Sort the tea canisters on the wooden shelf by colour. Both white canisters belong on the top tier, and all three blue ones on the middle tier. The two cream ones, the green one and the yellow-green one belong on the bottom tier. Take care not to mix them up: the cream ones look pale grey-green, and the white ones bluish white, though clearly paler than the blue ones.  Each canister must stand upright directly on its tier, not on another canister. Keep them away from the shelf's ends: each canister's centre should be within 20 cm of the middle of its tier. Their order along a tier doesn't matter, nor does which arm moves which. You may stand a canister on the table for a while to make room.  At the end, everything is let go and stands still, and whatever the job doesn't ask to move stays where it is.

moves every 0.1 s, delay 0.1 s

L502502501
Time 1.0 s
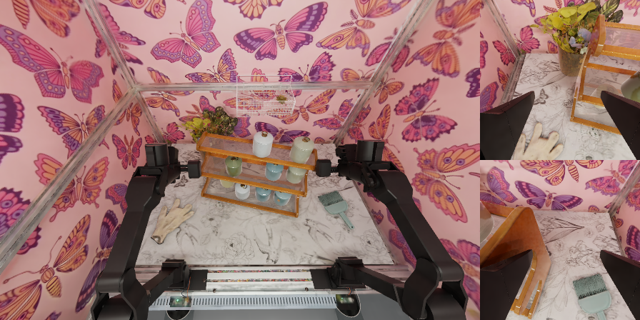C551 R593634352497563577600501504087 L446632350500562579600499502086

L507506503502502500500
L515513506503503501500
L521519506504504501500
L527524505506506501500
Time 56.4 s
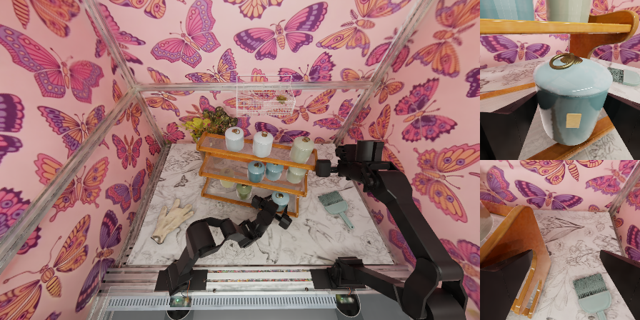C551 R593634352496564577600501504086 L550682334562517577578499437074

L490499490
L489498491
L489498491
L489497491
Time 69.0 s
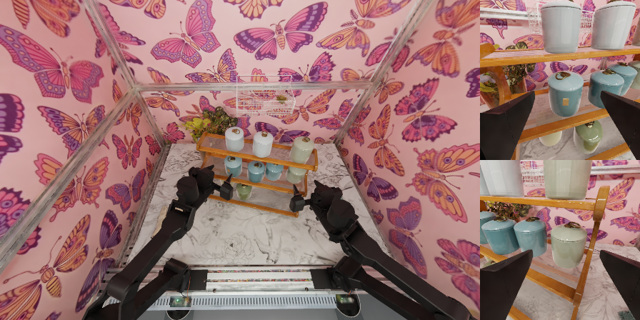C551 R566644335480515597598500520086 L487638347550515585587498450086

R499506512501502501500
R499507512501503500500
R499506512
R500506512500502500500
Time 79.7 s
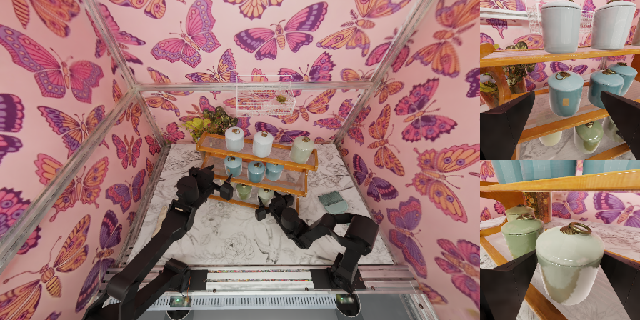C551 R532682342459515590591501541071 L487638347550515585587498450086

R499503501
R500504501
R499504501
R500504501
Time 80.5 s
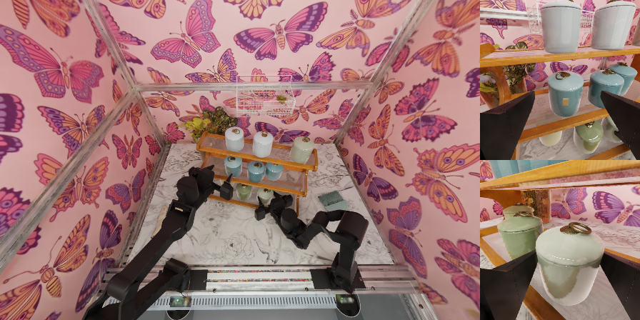C551 R532684343460513590591501541071 L487638347550515585587498450086

hold
R500501500499500499516
R500501500500500500516
R500501500500500500513
hold
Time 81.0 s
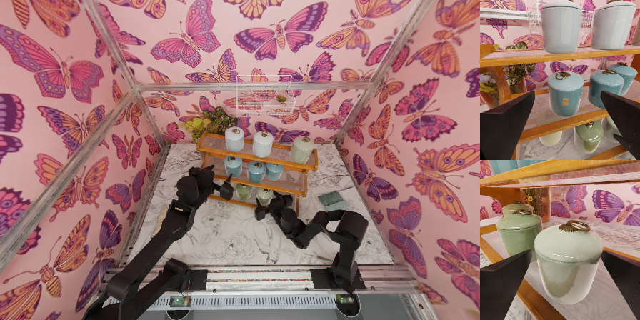C551 R532684343460514591591501540087 L487638347550515585587498450086

hold
hold
hold
R503494492500498500500
R507489485500497500500
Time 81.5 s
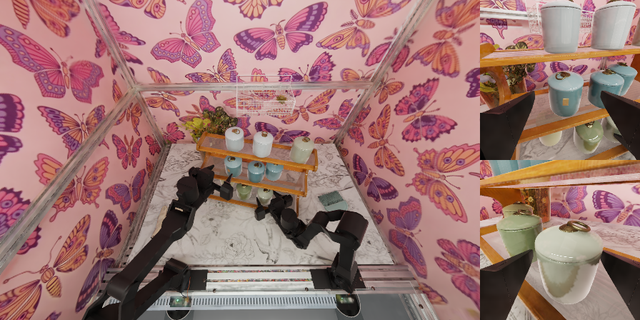C551 R532684343460514590591501541086 L487638347550515585587498450086

R511483476500495499500
R512479469500493499500
R515475463500492499500
R517474460500492499500
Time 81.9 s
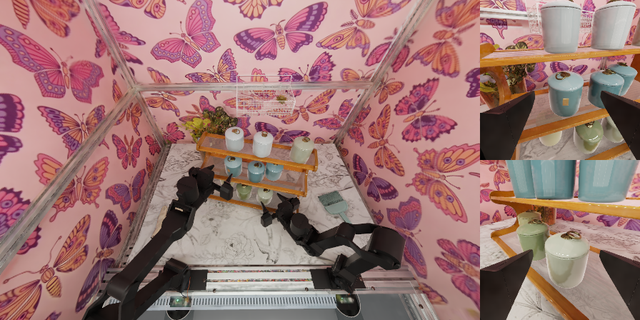C551 R536676333453514587588501547086 L487638347550515585587498450086

R518471459500491500500
R518471459499491500500
R515474464500492500500
R513481470499494499500
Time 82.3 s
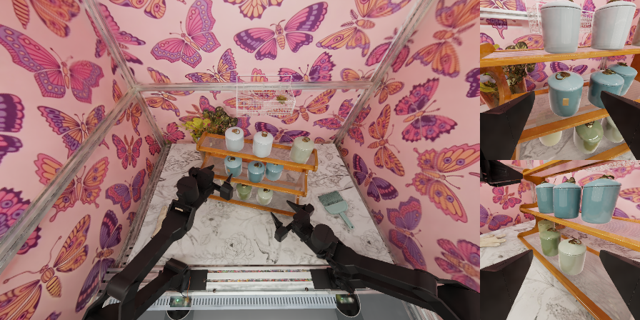C551 R543664316442514580581501558086 L487638347550515585587498450086

R508488485500497500500
R502496495
hold
hold
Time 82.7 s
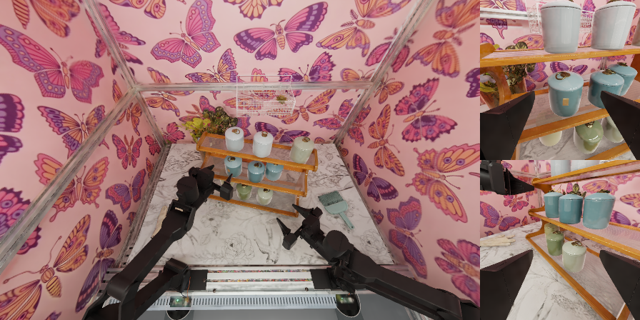C551 R545659311439513578579501561086 L487638347550515585587498450086

hold
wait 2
R501499502
R501491505499502499500
R502482511498505498500
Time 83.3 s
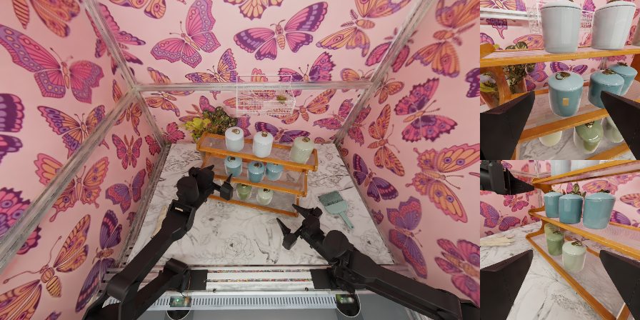C551 R546658311440513579579501561086 L487638347550515585587498450086

R504473517497507498500
R507467521497509498500
R508462524496510498500
R510458526495511498500
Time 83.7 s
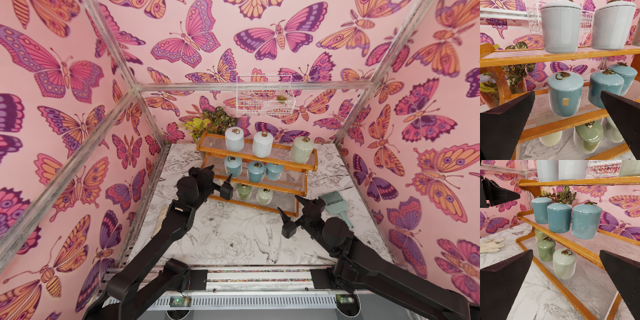C551 R547649318448520583585501553086 L487638347550515585587498450086

R514457528495512498500
R517458528495513497500
R518458526495513498500
R520461524494512498500
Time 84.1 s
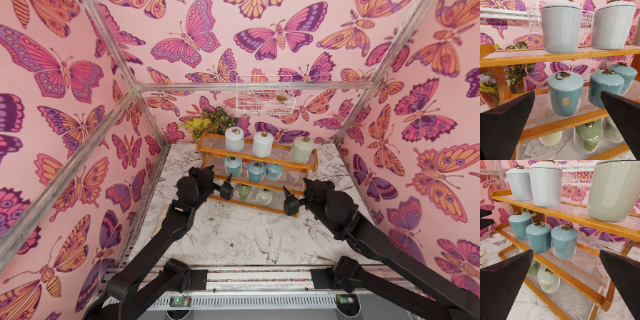C551 R552632330464527589593501537086 L487638347550515585587498450086

R519466521495511498500
R518471518496510498500
R515476514497508499500
R513481510498506500500
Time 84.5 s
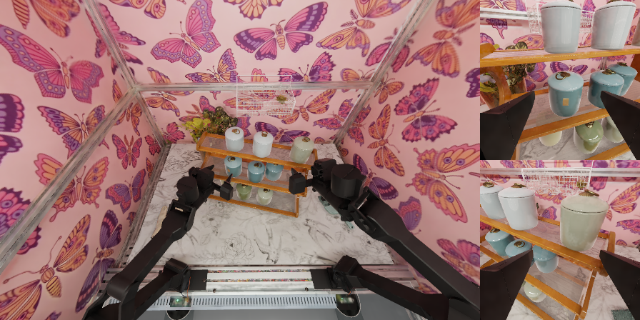C551 R559619338478534591597501523086 L487638347550515585587498450086

R508490506498504500500
R502496502
hold
hold
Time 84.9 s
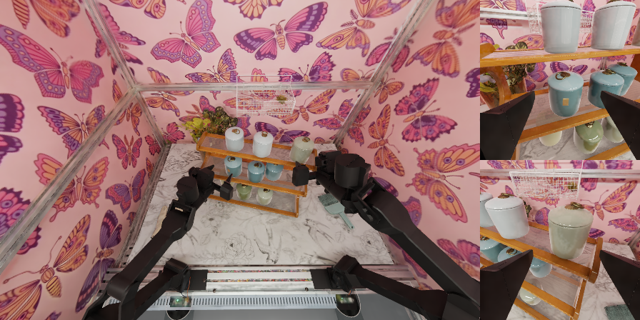C551 R562616340482537591598501518086 L487638347550515585587498450086

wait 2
R500501506500501500500
R500501510501502501500
R501501513501503501500
R500502514501503500500
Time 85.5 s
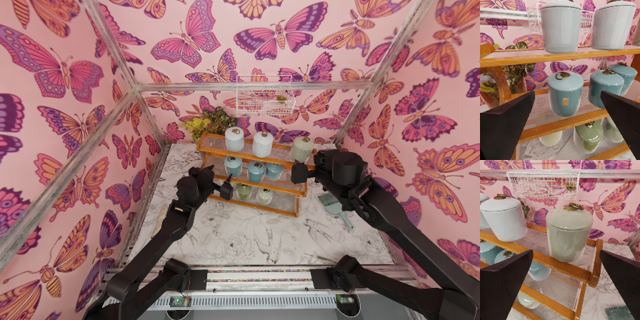C551 R562616343484536592599501517086 L487638347550515585587498450086

R500502514501503500500
R499502513501503500500
R500501508
R499501507
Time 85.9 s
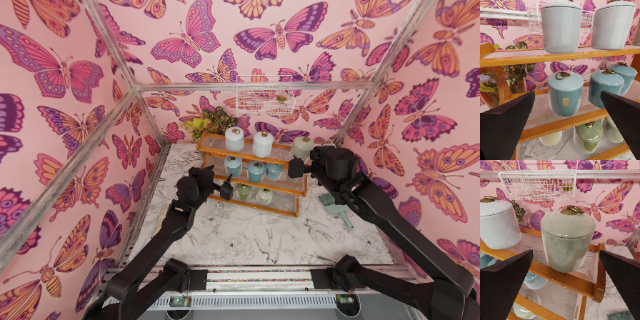C551 R562617348487535593599501513086 L487638347550515585587498450086

R499501509500501500500
R500500509
R499500508501501500500
R499500507
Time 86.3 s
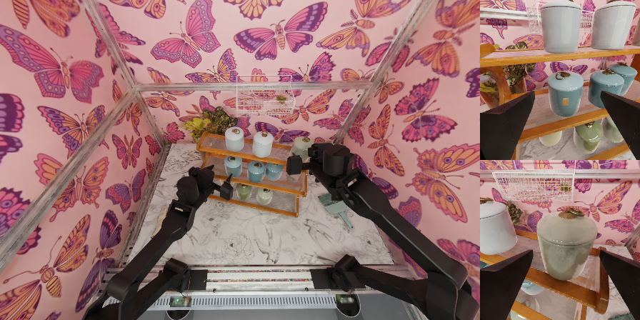C551 R562618351489535593599501511086 L487638347550515585587498450086

R499499507
R500500506500501500500
R499499506
R499499505
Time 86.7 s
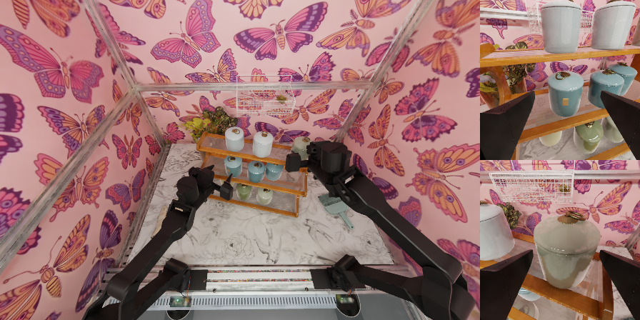C551 R562618354490535593599501510086 L487638347550515585587498450086

R500499505
R499499504
R499500504
R500499503500501500472
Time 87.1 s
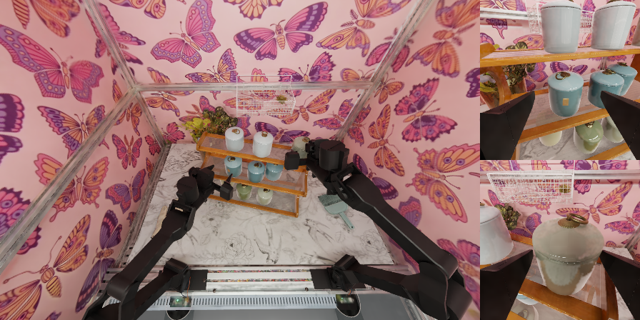C551 R561618356490535593600502510086 L487638347550515585587498450086

R500499501500501500472
R500499500500500500485
R500501500500500500488
R501500500500500500488
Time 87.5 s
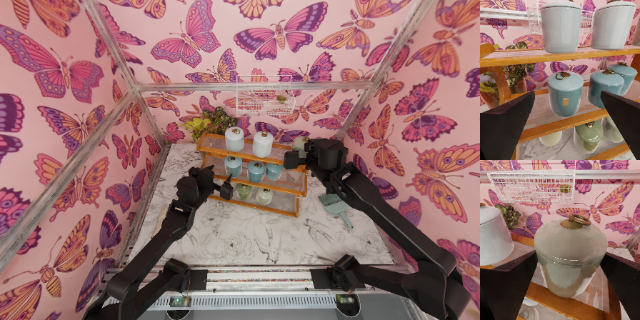C551 R561618356490535593599501510071 L487638347550515585587498450086

R500500500500500500488
R500496500
R500491500501500501490
R500490500
R500490500
R500493500
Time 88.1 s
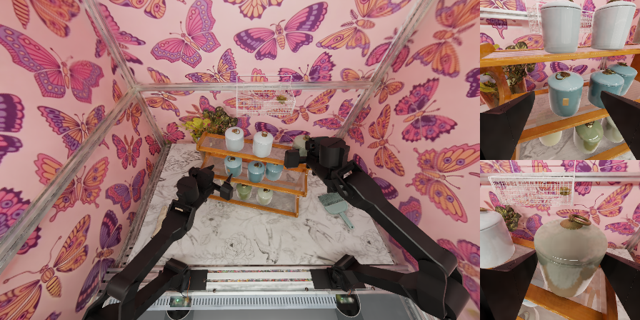C551 R561616356490535593600502510071 L487638347550515585587498450086

R500496500
R500497500
R500497500
R501498499
R501498499
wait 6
R494499486498497499490
R486498454495490499490
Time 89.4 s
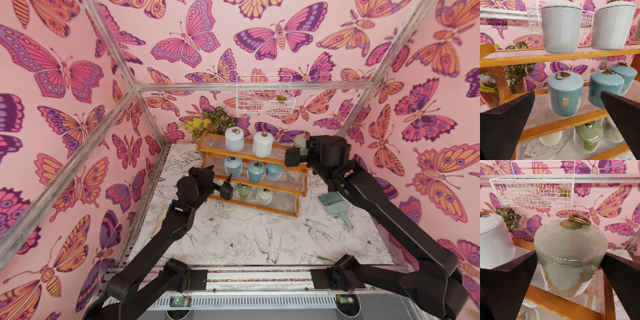C551 R561615356490535593599502510071 L487638347550515585587498450086

R483499428493484498490
R490501437493486498490
R497502471496493499490
R500500494
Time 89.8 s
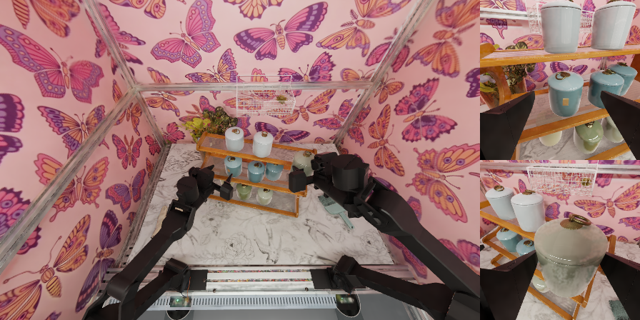C551 R556614333475543587596501527071 L487638347550515585587498450086

hold
hold
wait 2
R499502499
R498507498501499500490
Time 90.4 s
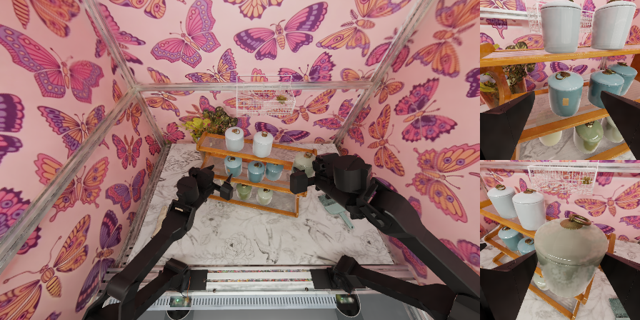C551 R556614333475543587596501527071 L487638347550515585587498450086

R497515496501498500490
R496522494502497500490
R495528491502496500490
R495534489502496501490
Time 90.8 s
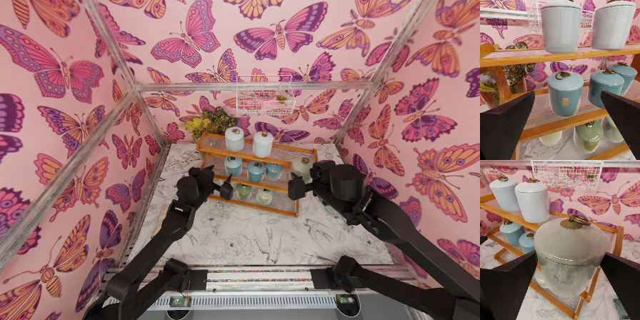C551 R555621331472541587595501530071 L487638347550515585587498450086

R495540488501495501490
R495543487502495501490
R496544486502495501490
R498545485502495501490
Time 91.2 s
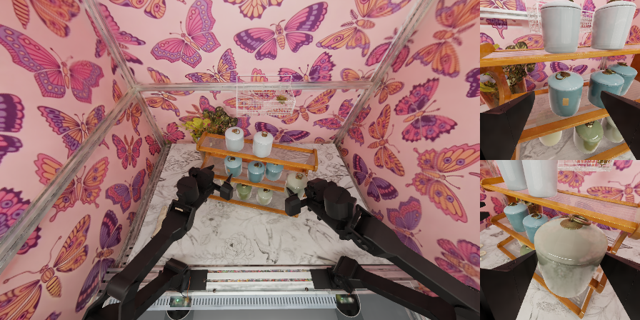C551 R553637325465539585593502537071 L487638347550515585587498450086

R499545486502495500490
R499543486502495501490
R499538487502496501490
R501532490502497501490
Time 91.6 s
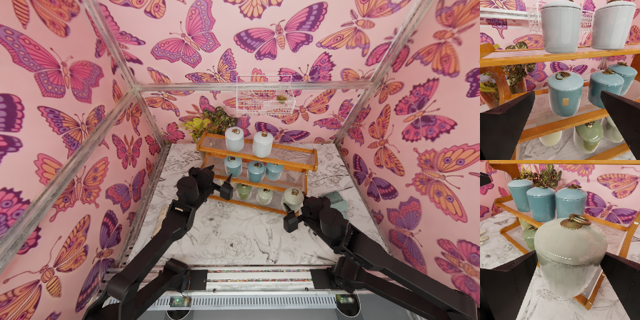C551 R552654319459536584590501543071 L487638347550515585587498450086

R501525492501497500490
R501514496
R501504498
R500501500
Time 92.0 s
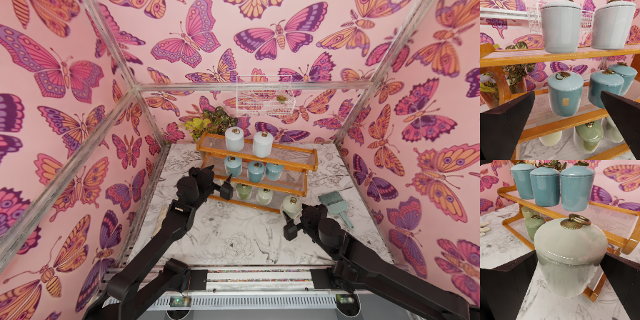C551 R553662316456535583589501546071 L487638347550515585587498450086

hold
hold
hold
hold
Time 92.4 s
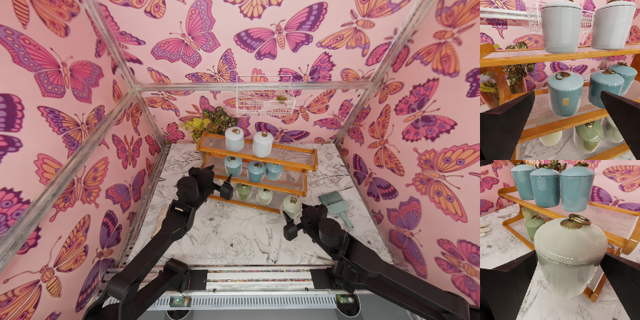C551 R553662316456535583589502546071 L487638347550515585587498450086

R499505500
R500511502
R500513502
R500513503500501500490
R499513503
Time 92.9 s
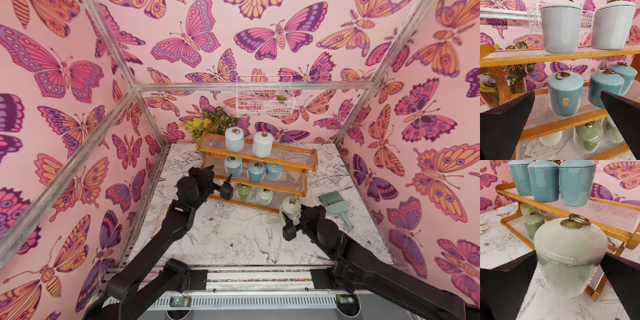C551 R553666317457535583589501546071 L487638347550515585587498450086

R500513503500502501490
R501514504
R501512505501502500490
R501512506500502500490
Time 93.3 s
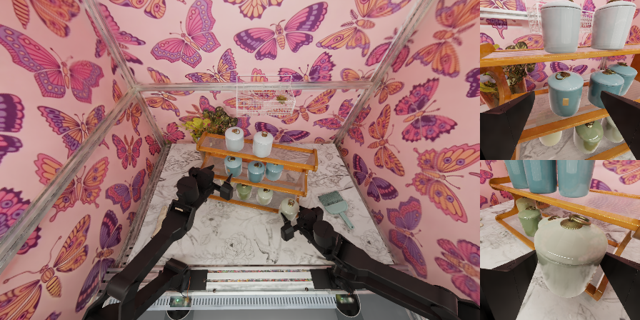C551 R553672318458535584590502544071 L487638347550515585587498450086

R501512507500503500490
R501510508
R501510508500503500490
R501509510500503500490
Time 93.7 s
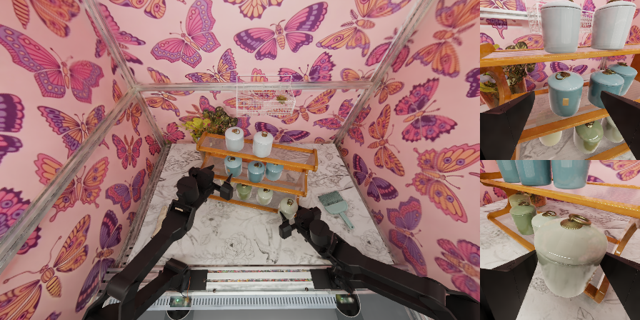C551 R553676321461535585591501541071 L487638347550515585587498450086

R501508511500503500490
R502507512500504500490
R502507511500504500490
R503504512500504501490
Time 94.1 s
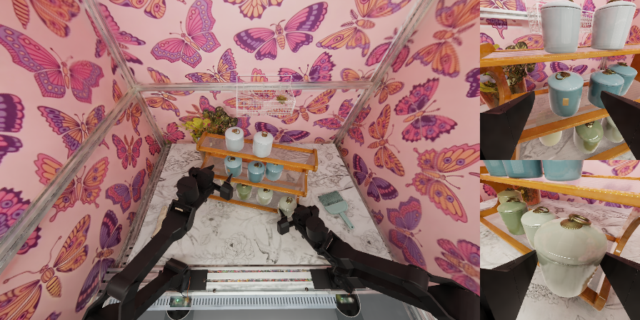C551 R554680326465535587593501537071 L487638347550515585587498450086

R504503513500504501490
R501502508
R501501507500503500490
R502501508
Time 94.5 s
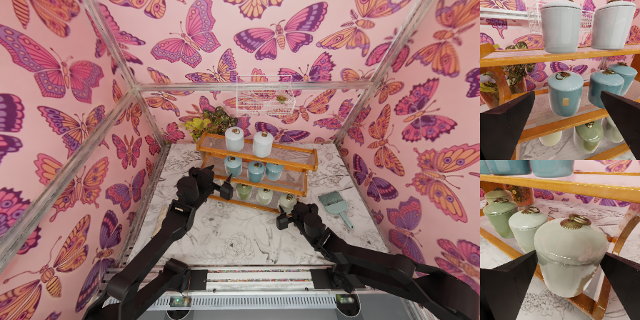C551 R555681330469535589595501532071 L487638347550515585587498450086

R503501509500503500490
R502501508
R501501507500502500490
R502501507500503500490
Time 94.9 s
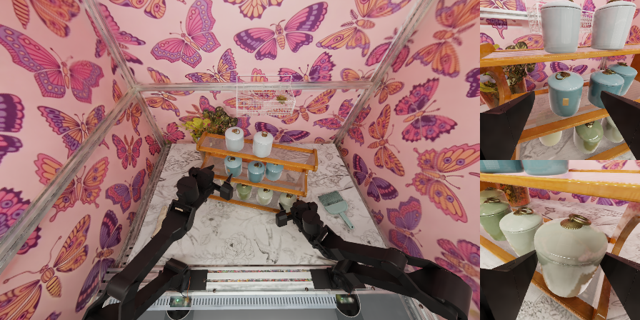C551 R556682333472535589596501529071 L487638347550515585587498450086

R501500506
R501500503
R501500503501501500490
R501502504
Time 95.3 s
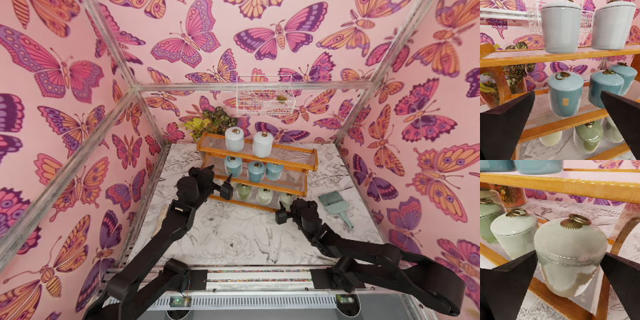C551 R557682335475535590596501527071 L487638347550515585587498450086

R501502504500502500490
R501502504
R501502504500502501490
R502502504
